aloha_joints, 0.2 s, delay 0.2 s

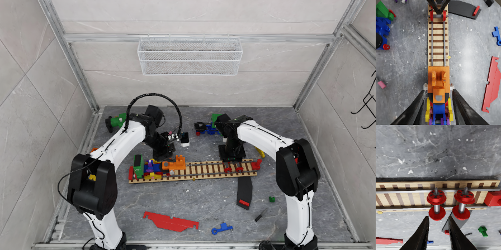R joints 28 120 94 -67 1 24, 346 -122 75, -2 -3 -100, 7 -100 3, 33. L joints -17 102 83 -60 28 66, 334 118 153, 3 -50 -86, -100 -6 0, 46. Camera -120 65 888, 64 -1 -77, 0 -100 1
[-0.304, 1.780, 1.453, -1.040, 0.480, 1.152, 0.49, 0.496, 2.087, 1.647, -1.166, 0.014, 0.417, 0.35]

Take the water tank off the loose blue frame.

[-0.304, 1.780, 1.453, -1.040, 0.480, 1.152, 0.49, 0.498, 2.055, 1.655, -1.167, 0.014, 0.419, 0.36]
